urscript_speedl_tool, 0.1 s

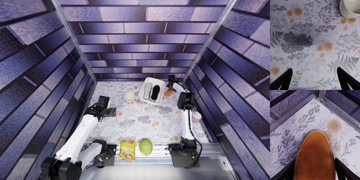R 463 771 668, 47 77 43, 69 -1 -73, 78. L -216 654 299, 0 91 42, 100 0 -1, 94. Camera 798, 0 77 64, 100 0 0

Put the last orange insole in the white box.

speedl(in_tool([0.146, -0.008, -0.152, 0.11, 0.21, 0.09]), a=5) # right
rq_move(54) # right
speedl(in_tool([0.000, 0.000, 0.000, 0.00, 0.00, 0.00]), a=5) # left
rq_move(1) # left
